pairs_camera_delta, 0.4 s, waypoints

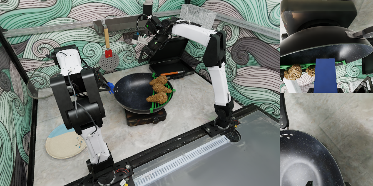R 5 -183 867, -63 64 44, 21 -41 89, 33. L -148 -29 707, 59 31 75, -39 -70 59, 24. Camera 665, -1 -77 -64

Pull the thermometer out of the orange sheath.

R: position x=+22 y=-3 z=+56 rotation rx=-7.3 ry=+22.7 rz=+6.9 grip=+1 | L: position x=+9 y=+17 z=+6 rotation rx=-7.3 ry=+1.6 rz=-7.8 grip=-24
